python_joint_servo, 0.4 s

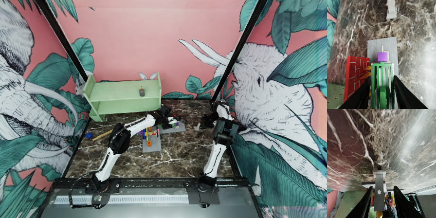R joints -20 130 109 -79 -23 69, 396 -374 64, -4 42 -91, -100 0 4, 41. L joints -45 133 113 -36 9 42, 400 -125 81, 27 -51 -82, -96 -10 -26, 47. Camera -106 -46 891, 63 -2 -77, -1 -100 2
right.servo_j([-0.340, 2.264, 1.907, -1.387, -0.396, 1.207])
right.gripper.move(0.041)
left.servo_j([-0.778, 2.329, 1.980, -0.625, 0.157, 0.728])
left.gripper.move(0.047)

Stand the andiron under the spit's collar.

right.servo_j([-0.316, 2.259, 1.835, -1.283, -0.399, 1.227])
right.gripper.move(0.042)
left.gripper.move(0.000)
